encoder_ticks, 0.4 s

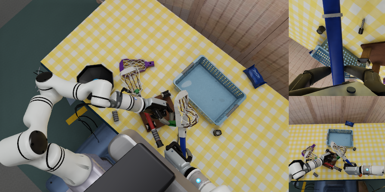R joints 102 -62 -59 -110 -102 76 -63, 315 -133 191, 70 -5 -71, -38 82 -43, 21, tips -10 78 127, -9 124 134, -15 89 80, -33 88 75, -52 93 72. L joints -37 -100 -71 -113 129 -58 245, 354 -25 216, -19 -98 -1, 69 -13 -71, 14, tips -7 81 127, -5 121 134, 5 90 80, 22 91 75, 41 97 72. Camera 210 -18 1110, 17 16 -97, 67 -74 0
3207,1338,1376,795,889,2916,1327,21,-10,78,127,-9,124,134,-15,89,80,-33,88,75,-52,93,72,1625,913,1239,765,3513,1387,4841,14,-7,81,127,-5,121,134,5,90,80,22,91,75,41,97,72

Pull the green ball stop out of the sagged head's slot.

3207,1338,1376,795,889,2916,1327,0,-10,78,127,-9,124,134,-15,89,80,-33,88,75,-52,93,72,1675,926,1251,751,3486,1425,4869,0,-7,81,127,-5,121,134,5,90,80,22,91,75,41,97,72
